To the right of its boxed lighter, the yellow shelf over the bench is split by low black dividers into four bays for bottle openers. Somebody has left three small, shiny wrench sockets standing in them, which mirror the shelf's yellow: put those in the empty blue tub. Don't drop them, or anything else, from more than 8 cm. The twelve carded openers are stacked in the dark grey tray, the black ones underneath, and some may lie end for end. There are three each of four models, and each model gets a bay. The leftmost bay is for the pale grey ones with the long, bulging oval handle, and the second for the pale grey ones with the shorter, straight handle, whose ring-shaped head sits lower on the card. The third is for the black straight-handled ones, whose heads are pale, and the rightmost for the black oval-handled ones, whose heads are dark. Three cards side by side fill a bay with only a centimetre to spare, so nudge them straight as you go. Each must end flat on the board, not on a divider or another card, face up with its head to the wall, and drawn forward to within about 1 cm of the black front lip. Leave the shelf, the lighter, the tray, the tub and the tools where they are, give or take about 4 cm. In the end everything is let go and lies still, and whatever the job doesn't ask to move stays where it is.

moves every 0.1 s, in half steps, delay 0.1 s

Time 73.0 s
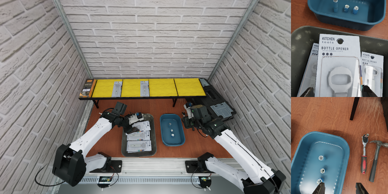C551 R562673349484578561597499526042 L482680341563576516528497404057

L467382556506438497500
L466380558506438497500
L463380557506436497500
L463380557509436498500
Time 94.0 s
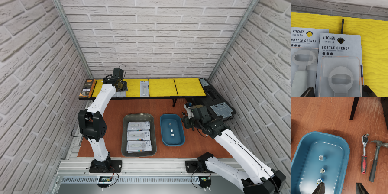C551 R562673349484578561597499526042 L449663408495579561599498511057

L574484528511518482500
L574484528511518482500
L569484526511516482500
L560484522511514482500
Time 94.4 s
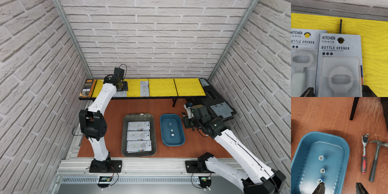C551 R562673349484578561597499526042 L453663410497579562600497508057

L540484515508510485500
L521486511506506489500
L510492508505504493500
L503498503
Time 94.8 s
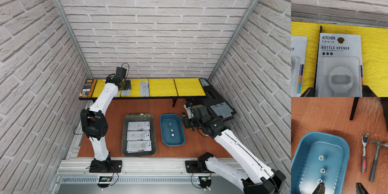C551 R562673349484578561597499526042 L458661412505576565599491504057

hold
L495504497
L495506497
L496506496
L496506496
L497506497
L499504496
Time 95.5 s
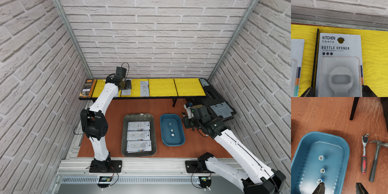C551 R562673349484578561597499526042 L458661412506576565599490503057

L499502496
hold
hold
L500496500
